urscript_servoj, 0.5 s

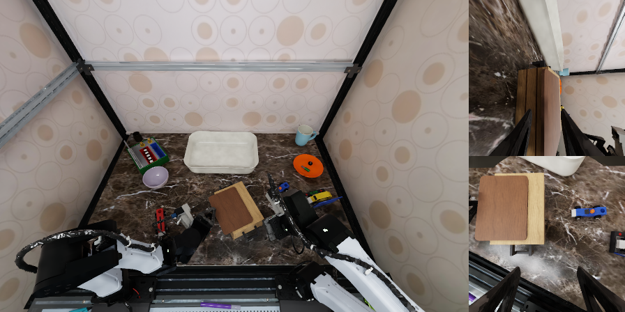R joints 31 47 42 -55 3 3, 186 -205 152, 46 22 -86, 43 -90 0, 83. L joints -66 95 18 54 -38 -90, 235 24 93, 86 -42 -29, 15 -33 93, 41. Camera -58 -53 795, 64 -2 -77, -1 -100 1
servoj([0.5472, 0.8131, 0.7386, -0.9615, 0.0443, 0.0602]) # right
rq_move(26) # right
servoj([-1.1532, 1.6551, 0.3225, 0.9497, -0.6698, -1.5756]) # left
rq_move(141) # left

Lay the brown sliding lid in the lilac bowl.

rq_move(23) # right
servoj([-1.1664, 1.6571, 0.2941, 0.9949, -0.7005, -1.5826]) # left
rq_move(139) # left
